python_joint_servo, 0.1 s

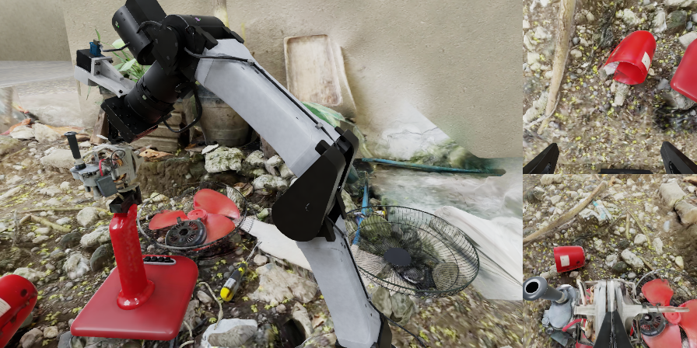R joints 31 116 151 -75 -12 -10, 402 -17 400, 53 57 -63, 73 -68 -1, 3. L joints 14 77 96 -84 5 12, 273 352 310, 43 1 -90, 0 -100 -1, 95. Camera -107 -39 571, 77 -41 -49, -47 -88 0
right.servo_j([0.546, 2.032, 2.631, -1.301, -0.212, -0.178])
right.gripper.move(0.003)
left.servo_j([0.240, 1.348, 1.679, -1.463, 0.093, 0.216])
left.gripper.move(0.095)

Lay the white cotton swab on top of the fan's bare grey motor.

right.servo_j([0.547, 2.030, 2.627, -1.299, -0.212, -0.178])
right.gripper.move(0.000)
